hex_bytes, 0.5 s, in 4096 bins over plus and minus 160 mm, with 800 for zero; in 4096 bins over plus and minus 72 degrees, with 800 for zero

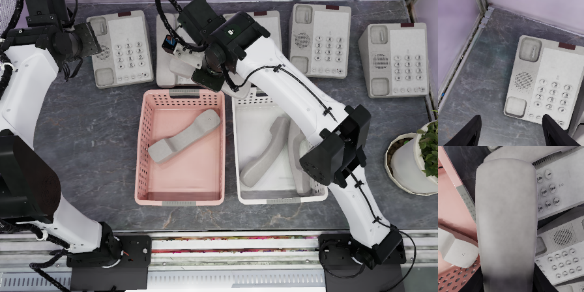R -35 652 388, -21 93 30, 40 -20 90, 44. L -350 626 454, -23 79 57, 93 1 37, 66. Camera 796, -1 95 30, 100 1 0

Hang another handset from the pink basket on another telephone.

6AECE793E6A9842B6EFFF7F77F37FF800800800490
